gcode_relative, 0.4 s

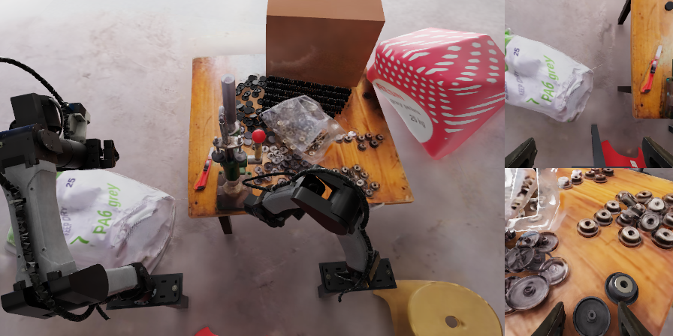R 267 -196 13, 58 -68 -46, -76 -65 2, 48. L 274 358 301, 45 1 -89, 2 -100 0, 93. Camera -109 -6 896, 48 -2 -88, -7 -100 -1

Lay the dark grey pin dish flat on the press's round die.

T1 G91 G1 X3.6 Y3.7 Z7.9 A-0.1 B-1.1 C0.8 S46.6
